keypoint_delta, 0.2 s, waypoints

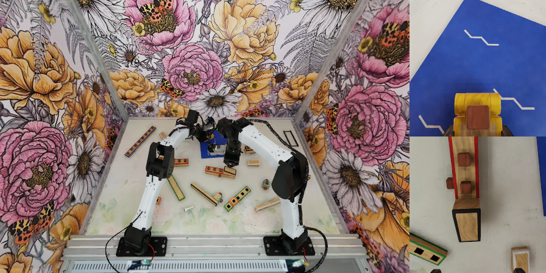R 133 735 462, 2 100 3, 21 -3 98, 56. L 26 826 694, 60 73 34, 52 -2 -86, 31. Camera 866, 1 77 64, 100 -1 0

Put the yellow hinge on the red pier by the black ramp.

R549473494470503522511494516 L499461477487503510522502459
